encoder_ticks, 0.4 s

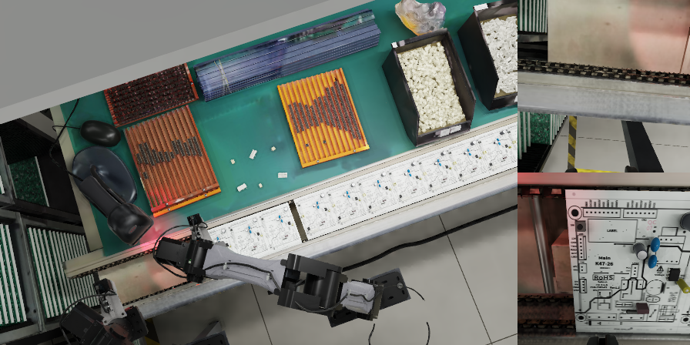R joints 57 120 88 -58 0 56, 207 102 36, -1 0 -100, 1 -100 0, 5. L joints 35 58 42 -65 5 30, 142 320 104, 16 2 -99, 9 -100 0, 30. Camera 149 -5 1337, 18 -6 -98, -33 -94 0
2702,3410,3051,1391,2051,2691,5,2452,2703,2525,1306,2109,2391,30

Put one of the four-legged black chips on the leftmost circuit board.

2713,3432,3060,1407,2054,2711,0,2452,2703,2525,1306,2109,2391,30
